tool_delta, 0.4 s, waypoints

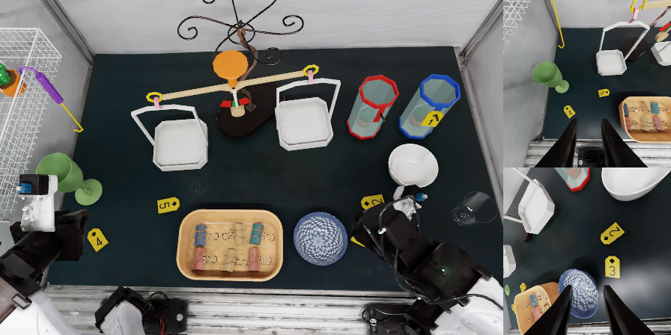R 198 747 182, -13 82 56, 80 42 -42, 40. L -363 597 166, 2 71 71, 100 0 -3, 30. Camera 876, -6 92 39, 100 7 0

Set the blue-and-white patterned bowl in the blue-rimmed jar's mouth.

R442517481490478521499 L500500500500500500501
